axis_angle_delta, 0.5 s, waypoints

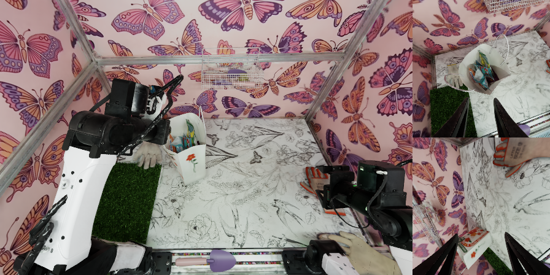R 197 -294 273, 72 5 -70, -70 -4 -72, 78. L 314 206 397, 66 -20 -72, -29 -96 0, 41. Camera -52 69 798, 64 0 -77, -1 -100 -1

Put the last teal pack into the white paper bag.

done
